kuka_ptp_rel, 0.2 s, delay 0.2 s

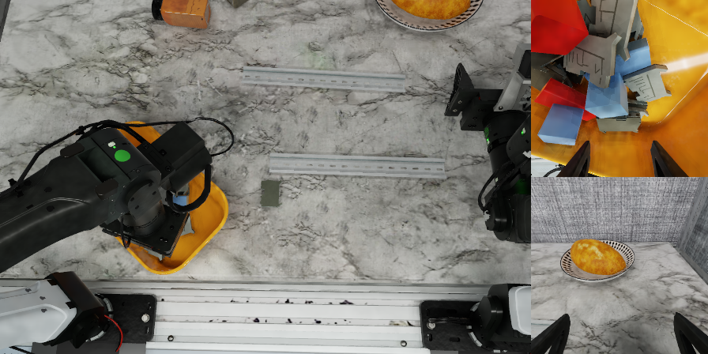R joints -2 88 12 66 0 1, 369 -314 111, 98 -3 -18, -3 -100 0, 92. L joints -43 76 47 -70 -4 -25, 123 202 65, -7 16 -99, -32 -94 -13, 54. Camera 7 -6 712, 30 6 -95, 2 -100 -5

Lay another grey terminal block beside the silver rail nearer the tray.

L: PTP_REL {A1 0.17, A2 0.26, A3 -1.40, A4 1.49, A5 -0.02, A6 0.16}
L: GRIP(55.1)
